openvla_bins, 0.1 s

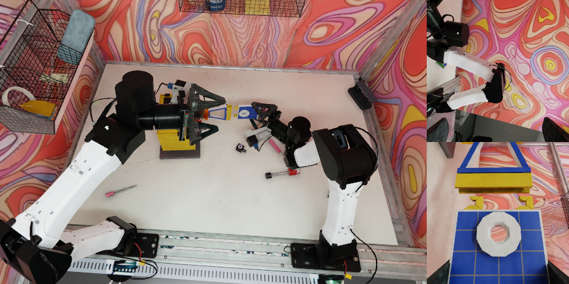R 142 -108 910, -72 -60 34, 0 -49 -87, 78. L 8 -61 593, 97 -5 23, 15 -63 -76, 91. Camera 853, 0 -48 -88

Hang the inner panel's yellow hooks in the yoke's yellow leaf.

127 128 128 128 128 128 101 128 128 128 128 128 128 255
